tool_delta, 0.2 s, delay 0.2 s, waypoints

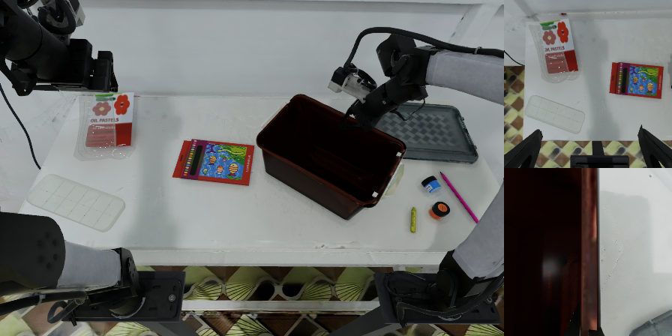R 234 540 512, -47 86 19, 58 14 80, 3. L -273 333 399, 1 88 48, 100 1 -2, 92. Camera 654, 1 82 58, 100 -2 0

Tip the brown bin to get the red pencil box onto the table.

R494496504503499501497 L500500500
